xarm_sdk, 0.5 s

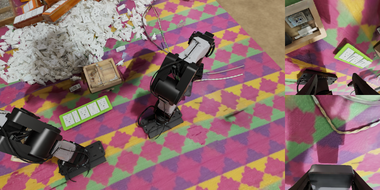R 106 -390 103, -1 1 -100, -65 -76 0, 63. L 179 307 140, 5 -31 -95, 62 -73 27, 61. Camera -197 4 864, 38 -19 -91, -45 -90 1
right.set_servo_cartesian([105.7, -390.4, 102.8, 179.9, 0.8, -40.3])
right.set_gripper_position(569)
left.set_servo_cartesian([178.9, 306.8, 139.9, 163.9, 9.0, 37.6])
left.set_gripper_position(551)

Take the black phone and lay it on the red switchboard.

right.set_servo_cartesian([125.1, -330.8, 119.2, 179.7, 0.5, -43.3])
right.set_gripper_position(444)
left.set_servo_cartesian([176.3, 272.7, 152.1, 168.5, -3.6, 23.8])
left.set_gripper_position(550)
